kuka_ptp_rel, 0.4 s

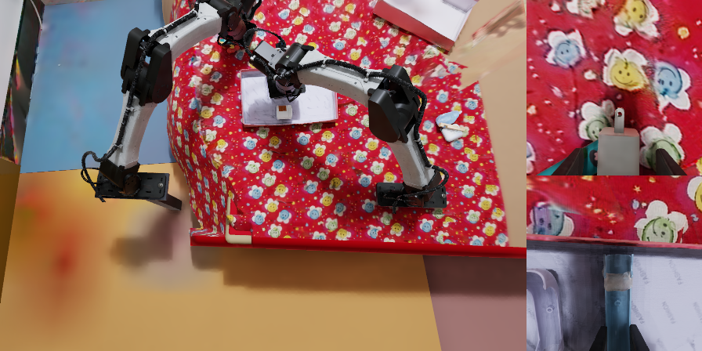R joints 56 132 110 -59 16 44, 307 -35 48, 31 -3 -95, 17 -98 9, 16. L joints -34 141 120 -45 -9 -12, 489 107 47, 42 -10 -90, -34 -94 -6, 51. Camera -161 10 917, 22 1 -98, 4 -100 -1

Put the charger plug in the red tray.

R: PTP_REL {A1 0.05, A2 -0.08, A3 -0.07, A4 -0.06, A5 0.01, A6 0.04}
R: GRIP(0.0)
L: GRIP(51.3)
